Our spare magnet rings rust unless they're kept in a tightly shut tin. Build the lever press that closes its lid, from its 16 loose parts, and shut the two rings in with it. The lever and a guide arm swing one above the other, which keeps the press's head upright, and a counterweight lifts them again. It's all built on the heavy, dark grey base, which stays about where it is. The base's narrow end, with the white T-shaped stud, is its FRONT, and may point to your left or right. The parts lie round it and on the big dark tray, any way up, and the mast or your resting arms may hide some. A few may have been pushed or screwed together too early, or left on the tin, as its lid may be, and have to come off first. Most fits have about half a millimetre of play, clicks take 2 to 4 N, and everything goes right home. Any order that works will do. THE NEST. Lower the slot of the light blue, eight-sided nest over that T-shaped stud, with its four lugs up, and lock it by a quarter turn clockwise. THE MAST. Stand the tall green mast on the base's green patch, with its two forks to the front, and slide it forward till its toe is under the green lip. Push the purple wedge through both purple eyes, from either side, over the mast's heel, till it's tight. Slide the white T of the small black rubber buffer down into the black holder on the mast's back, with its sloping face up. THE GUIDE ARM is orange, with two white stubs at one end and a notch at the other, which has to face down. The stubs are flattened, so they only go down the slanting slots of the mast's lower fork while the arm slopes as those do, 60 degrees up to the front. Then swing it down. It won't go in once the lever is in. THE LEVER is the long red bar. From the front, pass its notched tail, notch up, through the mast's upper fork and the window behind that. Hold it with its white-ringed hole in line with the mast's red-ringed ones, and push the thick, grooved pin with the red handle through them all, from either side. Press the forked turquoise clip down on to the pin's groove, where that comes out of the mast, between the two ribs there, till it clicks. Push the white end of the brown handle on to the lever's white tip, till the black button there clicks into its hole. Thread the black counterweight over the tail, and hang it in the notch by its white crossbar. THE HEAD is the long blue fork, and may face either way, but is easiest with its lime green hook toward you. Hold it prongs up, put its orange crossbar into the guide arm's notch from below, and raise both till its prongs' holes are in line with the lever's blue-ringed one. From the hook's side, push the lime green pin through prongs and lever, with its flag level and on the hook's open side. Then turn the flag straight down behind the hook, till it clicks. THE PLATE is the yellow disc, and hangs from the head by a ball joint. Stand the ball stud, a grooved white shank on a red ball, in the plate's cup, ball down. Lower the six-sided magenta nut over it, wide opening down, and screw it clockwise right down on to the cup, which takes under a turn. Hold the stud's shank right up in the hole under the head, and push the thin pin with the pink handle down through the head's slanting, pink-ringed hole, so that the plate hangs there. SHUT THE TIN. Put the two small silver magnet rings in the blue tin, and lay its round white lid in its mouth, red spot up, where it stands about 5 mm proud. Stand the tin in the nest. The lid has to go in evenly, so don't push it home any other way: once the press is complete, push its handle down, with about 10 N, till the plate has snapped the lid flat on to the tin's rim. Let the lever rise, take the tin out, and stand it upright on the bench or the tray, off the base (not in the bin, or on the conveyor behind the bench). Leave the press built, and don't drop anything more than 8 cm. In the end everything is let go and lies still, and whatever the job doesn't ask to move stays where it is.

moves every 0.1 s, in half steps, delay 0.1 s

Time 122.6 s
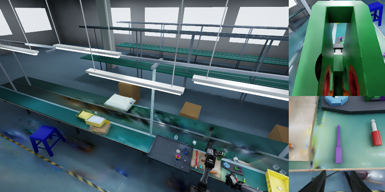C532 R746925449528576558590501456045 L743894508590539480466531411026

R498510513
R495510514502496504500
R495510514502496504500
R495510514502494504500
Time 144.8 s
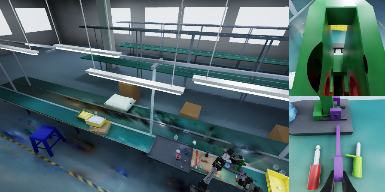C532 R788930452532570564590499456014 L796902488581546465460500408026

R501490508506496495490
R501494506505498496490
R500496503
hold
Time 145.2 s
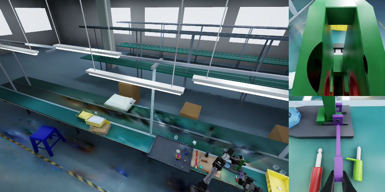C532 R788929453532567567591499458014 L796902488581546465460500408026

hold
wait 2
L500498500501500498533
L503498500501500498533
L500502500502498501527
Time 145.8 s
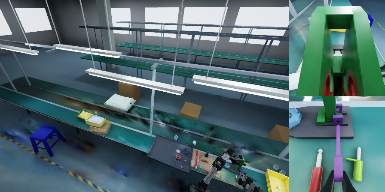C532 R788929453532567567591499458013 L796900487582542463458501409044

L492522507502492511500
L490528510501490516500
L490528510501490516500
L490528510501490516500
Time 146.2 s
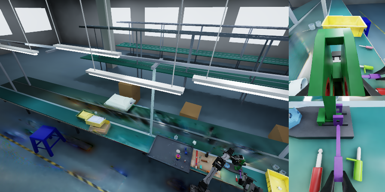C532 R788929453532567567591499458013 L797898487583539461457503410058

L490526507501492516500
L491520506502494511500
L495514504501496508500
L498506503
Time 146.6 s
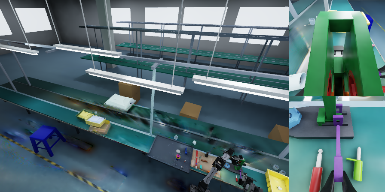C532 R788929453532567567591499458013 L796901488582544464460500408058

hold
hold
L501494498
L503494500
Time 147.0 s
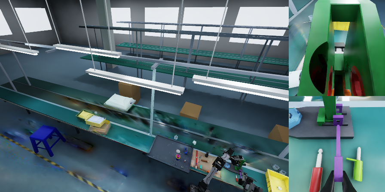C532 R788929453532567567591499458013 L796902488581546465461499408058

L503494500
L502494501
L503494500
L503494500
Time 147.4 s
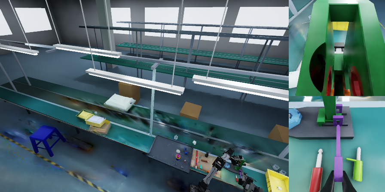C532 R788929453532567567591499458013 L796902488581546465460500408058

L503494500
R502502501 L498496503
R500502503 L494496505500500500500
R502502504497498500490 L490494503
R504502505 L489492502
R505502506 L483490503
R507504508 L478488506
R507502510496498499490 L468484509
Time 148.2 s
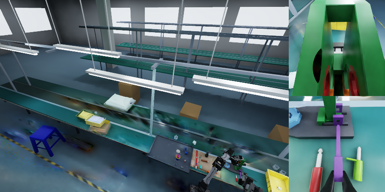C532 R788929453532567567591499458013 L795902488581546465460501408058

R508498513 L462486511495500504500
R509492514 L466492505493500502500
R508494513 L470496503493502502500
R509496512 L471498499493504502500
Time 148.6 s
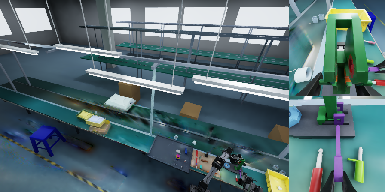C532 R788930453531568566591499459013 L792899491582546467461502408058

R509496512 L473496500493504502500
R509496512 L472492501494502501500
R509496512 L472488501494502501500
R509496512 L477490498493502500500
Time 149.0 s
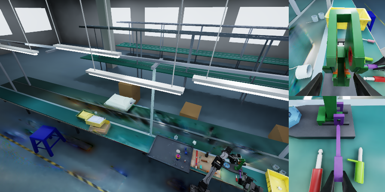C532 R788930454531568566591499459013 L790899492582547467461502408058

R509494514498498499490 L482494494493504500500
R509492514 L486502492493504500500
R506496509 L486504492492504501500
R502502504 L486504492492504501500
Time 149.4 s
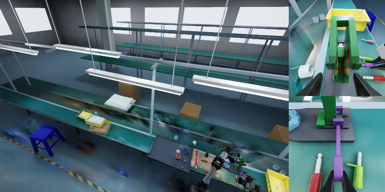C532 R789929456531568567591499459013 L789897492582547467461503408058

R500506503 L486504492492502501500
R500504503 L489504494494502501500
L492502497
L498496499
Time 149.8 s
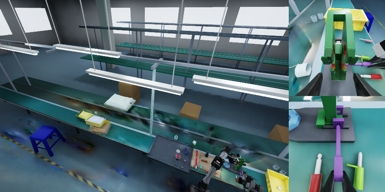C532 R789929456530569566591499459013 L788898491581546465460500408058

L498496499
hold
hold
hold
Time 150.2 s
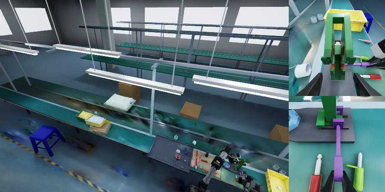C532 R789929456531569566591499459013 L788897491582546464460500408058

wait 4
R500500500
R502500501
hold
R502502501
hold
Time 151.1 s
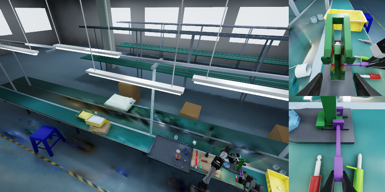C532 R790929456531569566591498460013 L788897491582546464460500408058

R502500501
R503498502
R503498502
R503500502
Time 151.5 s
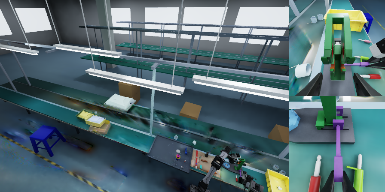C532 R790929457530569566591498460013 L788897491582546464460500408058

hold
hold
hold
hold
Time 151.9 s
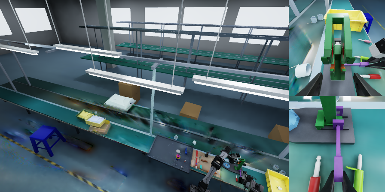C532 R790929457530569566591498460013 L788897491582546464460500408058

hold
R502500501498502499505
R500500503
R502500504
hold
R500500503
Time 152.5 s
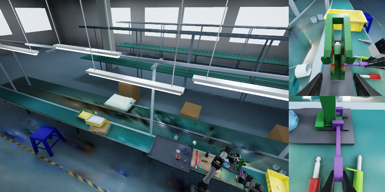C532 R790929457531569565591497460014 L788897491582546464460500408058

R499500504500502497500
R501498506
R501498506
R504496508
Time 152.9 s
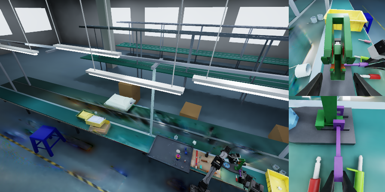C532 R790929457531570564591496460014 L788897491582546464460500408058

R504494511
R506494512
R507492515
R507494515
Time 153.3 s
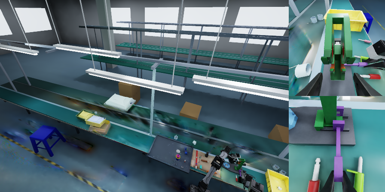C532 R791930458531570564591496460014 L788897491582546464460500408058

R507492518
R509492522
R509492524506502499500
R511494526506504499500
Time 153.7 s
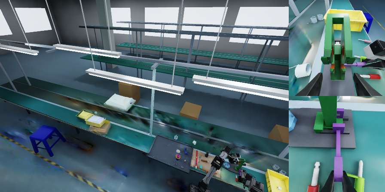C532 R792929460531570564592495460014 L788897491582546464460500408058

R511494526506504499500
R511494526504504501500
R511494526
R511496526
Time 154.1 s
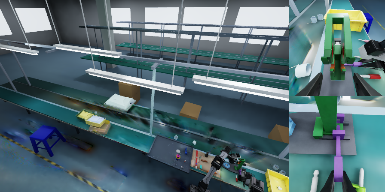C532 R793929464531570564592495460014 L788897491582546464460500408058

R511496526
R511496526
R511496526
R507498518
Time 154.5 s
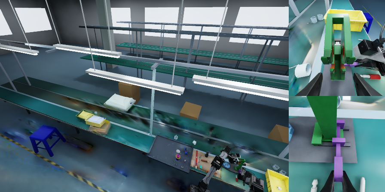C532 R795929467531570564592495460014 L788897491582546464460500408058

R509496519
R509498519
R507498518
R509498519
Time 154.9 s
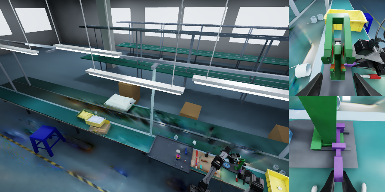C532 R796929469531570564592496460014 L788897491582546464460500408058

R509496524
R511496526
R509494522
R509494519
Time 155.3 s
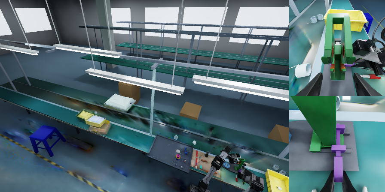C532 R796930470531571564591496460014 L788897491582546464460500408058

R509494519
R509494519
R509494519
R507494518
R507494518
R507494518
R507494518
R507494518
R507494518
R507494518
R507494518
R506496512504502498490
R502496507
R500498503503502500490
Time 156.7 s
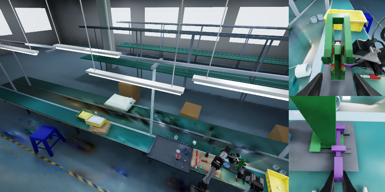C532 R796930471531571563591496460014 L788897491582546464460500408058

R500500497500502500490
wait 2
R498500499500502500533
R498500499500502500533
R498500499500500500523
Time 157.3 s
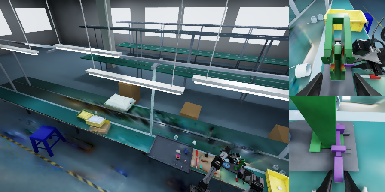C532 R796930470531571563591496459033 L788897491582546464460500408058

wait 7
R498498496
R499496494
R497494490
R495492486499500502500
R491490481
